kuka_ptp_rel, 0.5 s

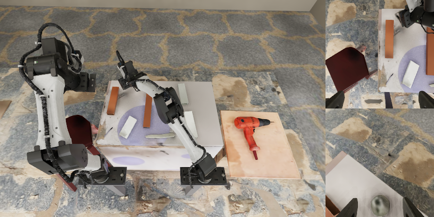R joints 37 155 136 -24 0 0, 546 183 183, 57 44 -69, 61 -79 0, 58. L joints 13 77 99 -84 6 12, 274 279 458, 47 1 -88, 0 -100 -1, 94. Camera -186 -30 1007, 55 -1 -84, 0 -100 2

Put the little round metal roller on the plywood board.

R: PTP_REL {A1 -0.07, A2 0.10, A3 -0.04, A4 0.44, A5 -0.15, A6 0.06}
R: GRIP(59.0)
